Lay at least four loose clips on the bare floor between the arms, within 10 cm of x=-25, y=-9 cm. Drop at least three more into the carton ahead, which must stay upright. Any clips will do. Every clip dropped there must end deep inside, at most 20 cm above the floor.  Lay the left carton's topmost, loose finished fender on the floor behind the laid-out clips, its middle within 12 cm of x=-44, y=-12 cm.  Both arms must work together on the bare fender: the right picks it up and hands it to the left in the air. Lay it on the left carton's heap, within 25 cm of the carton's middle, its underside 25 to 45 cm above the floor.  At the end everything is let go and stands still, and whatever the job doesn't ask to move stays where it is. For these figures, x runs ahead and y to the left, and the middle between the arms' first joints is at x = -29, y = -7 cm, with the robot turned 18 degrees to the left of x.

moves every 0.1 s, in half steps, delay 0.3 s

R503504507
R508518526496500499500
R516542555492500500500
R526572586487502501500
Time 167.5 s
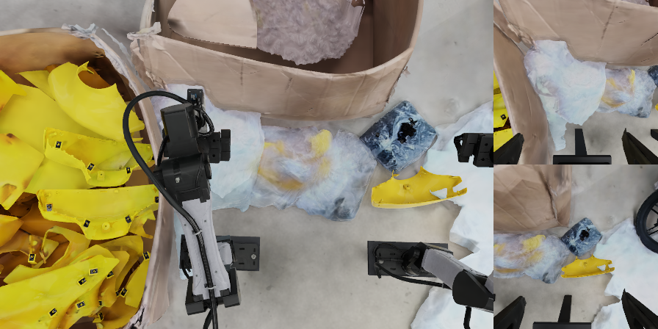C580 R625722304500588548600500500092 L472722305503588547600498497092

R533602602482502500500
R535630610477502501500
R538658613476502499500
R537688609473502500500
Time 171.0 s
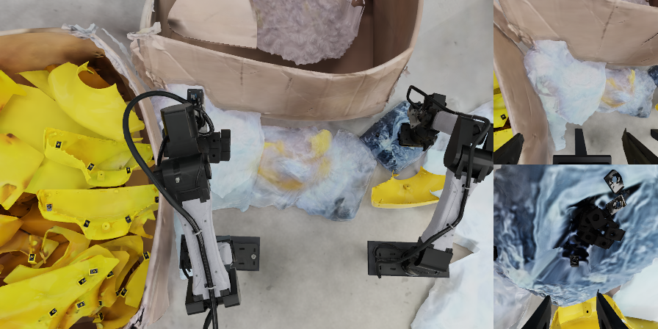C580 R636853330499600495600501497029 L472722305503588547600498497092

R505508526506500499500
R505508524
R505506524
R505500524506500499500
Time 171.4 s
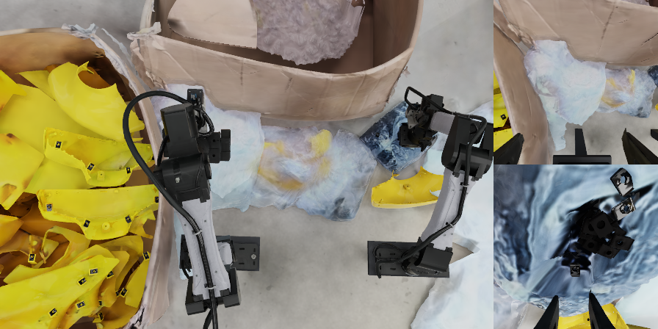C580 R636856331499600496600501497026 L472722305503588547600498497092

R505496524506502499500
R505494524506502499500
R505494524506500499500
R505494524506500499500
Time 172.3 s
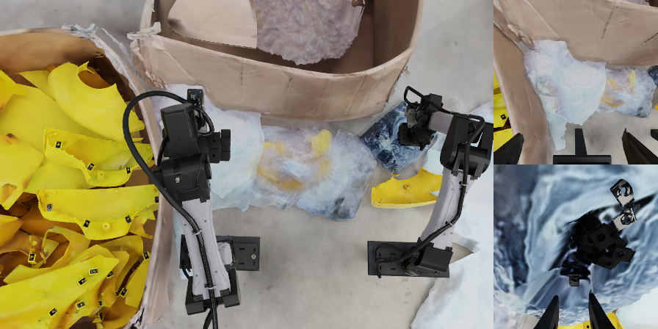C580 R636857333499600498600501497026 L472722305503588547600498497092

hold
hold
hold
R498504498500498500500
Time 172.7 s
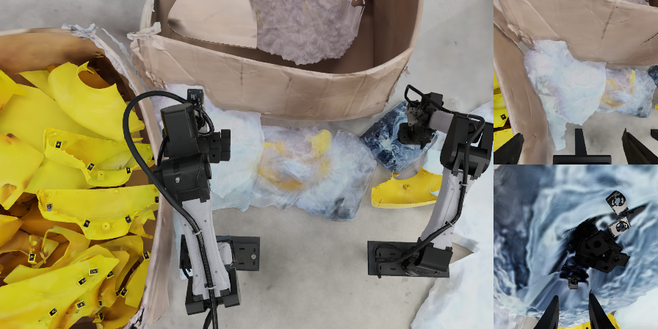C580 R636857334500600499600500497026 L472722305503588547600498497092

R498508498500494500500
R498514498
R498518498
R498520500
R499518504
R499512504
R498512500
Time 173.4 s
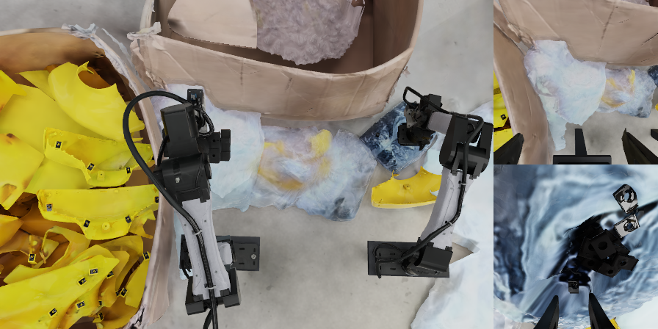C580 R636859333499600498600500499026 L472722305503588547600498497092

R498514500
R498514500
R498512498
R498508498
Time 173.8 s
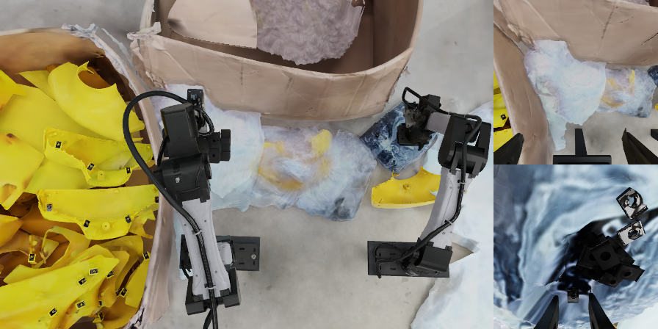C580 R636861334500600499600500499026 L472722305503588547600498497092

R498508498
R498508498
R498508498
R498508498
R498508498
R498508498
R498508498
R498504498498498500481
R498500498498498500481
R495500495498498502492
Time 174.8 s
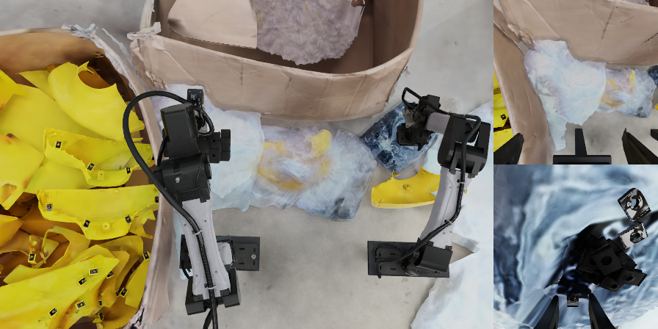C580 R636862334500600499600500499026 L472722305503588547600498497092

R494500492
R499480512504500501500
R502460529508500500500
R506446538513500499500
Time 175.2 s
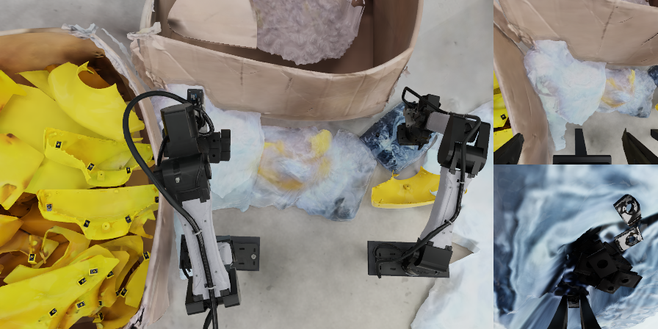C580 R637862335501600499600499499010 L472722305503588547600498497092

R507434551517500498500
R507406543515500497500
R505382534513500499500
R496372499502500500500
R489378469491500504500
R489414469491500504500
R494448490
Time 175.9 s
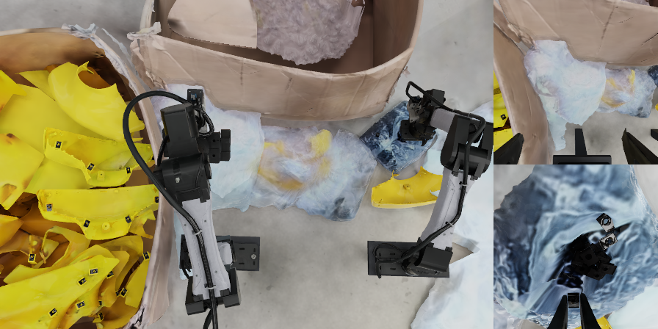C580 R638850338501600502600499499010 L472722305503588547600498497092

R496466501
R496470499
R496470499
R496470499
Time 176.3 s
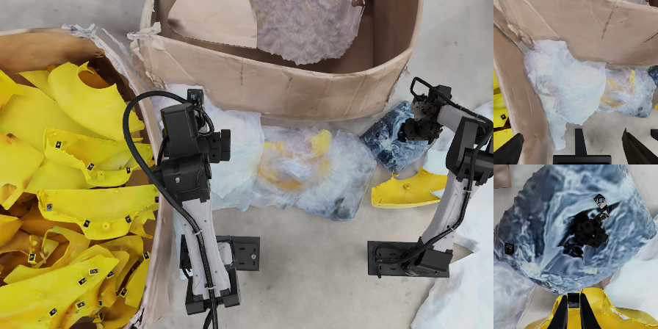C580 R637843334500600497600500499010 L472722305503588547600498497092

R497472503
R498480508
R497490503
R497500497
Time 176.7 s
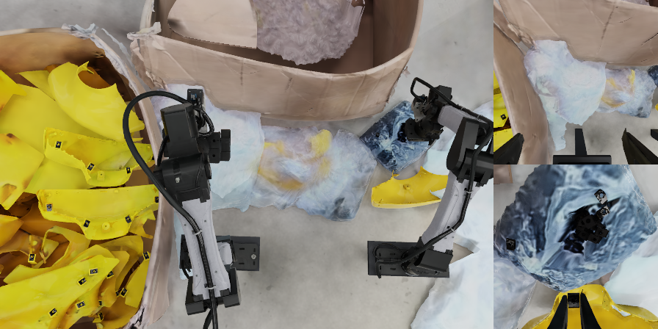C580 R637841334500600497600500499010 L472722305503588547600498497092

R497502495
hold
hold
hold
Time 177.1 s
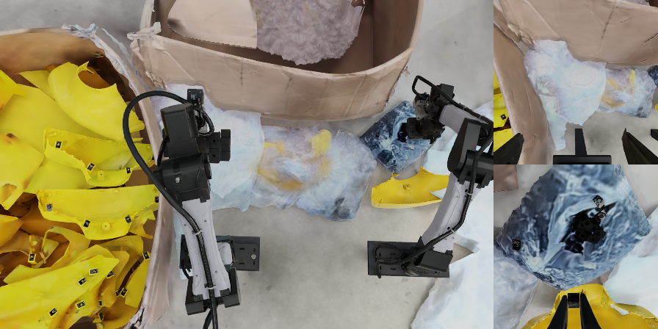C580 R636839334500600498600500499010 L472722305503588547600498497092

hold
R484490482500492498500
R469480462500486498500
R456474449502480498500
R454472451504476499500
R453476446502474498500
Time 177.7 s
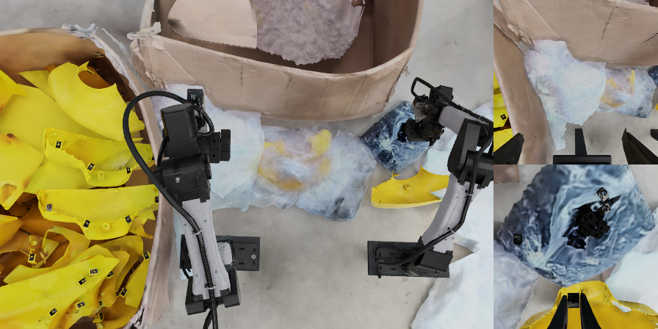C580 R633838330499600496600501502010 L472722305503588547600498497092

R451486444502474498500
R450494442502474498500
R450498440500476500500
R450500438500476500500
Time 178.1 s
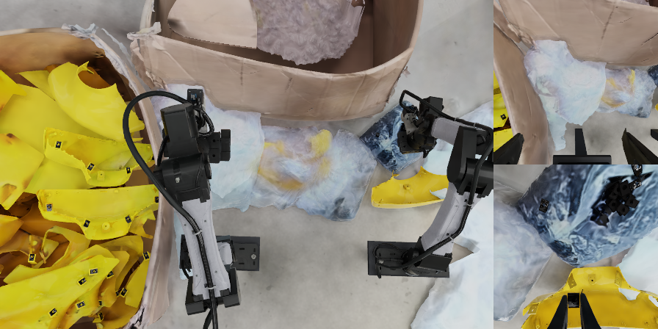C580 R624834320500600498599501514010 L472722305503588547600498497092

R450502442502476500500
R450502442502476500500
R448504439500476500500
R448504439500476500500
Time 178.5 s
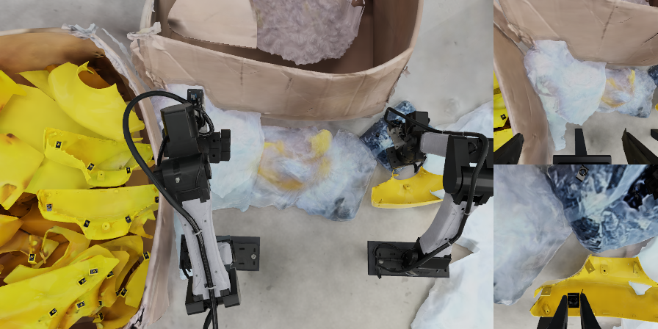C580 R615833309500600498596501527010 L472722305503588547600498497092

R448504439500478500500
R448504439502478500500
R448504439502480500500
R448504437500482500500
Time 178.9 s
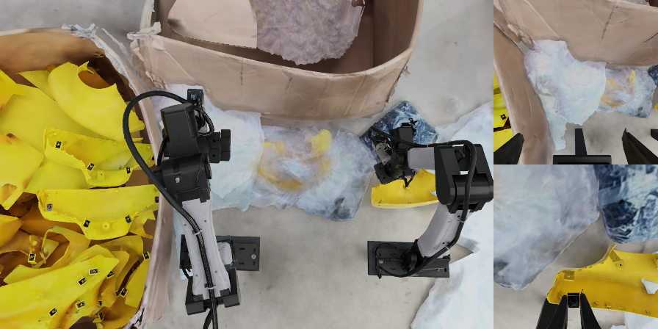C580 R606833297500600498592501540010 L472722305503588547600498497092

R448504437500482500500
R448504439500484500500
R448504439500484500500
R448504439500486500500
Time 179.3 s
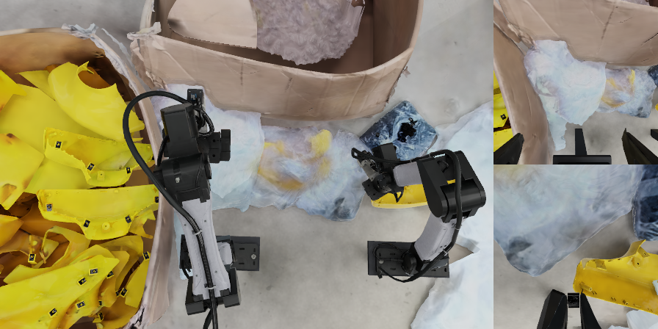C580 R597833286501600498585500553010 L472722305503588547600498497092

R448504439502486500500
R448506439502488500500
R448506439500488500500
R448506437500488500500
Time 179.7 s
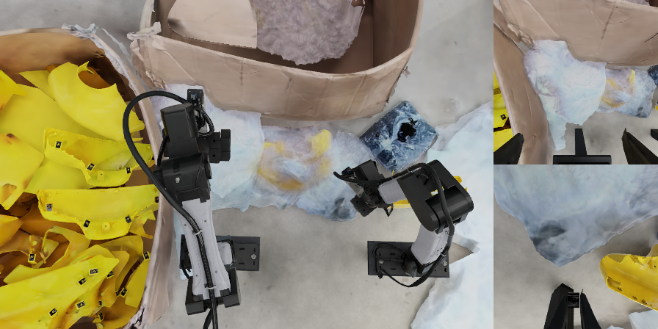C580 R587833275501600498576500565010 L472722305503588547600498497092

R448506439502490500500
R448512441502490500500
R448518441500492500500
R452524440500492498500
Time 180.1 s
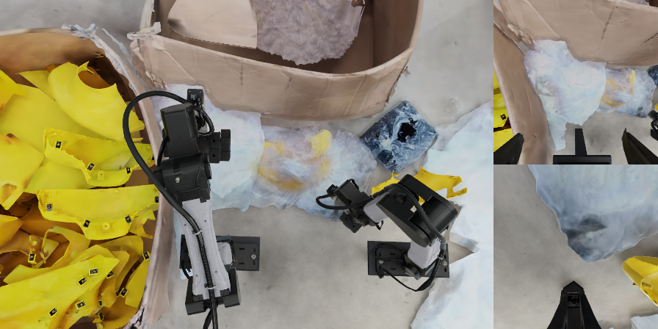C580 R578833263501600499567500575010 L472722305503588547600498497092

R457542443499492496500
R454556451500492498500
R457564455500494498500
R468572462499494496500
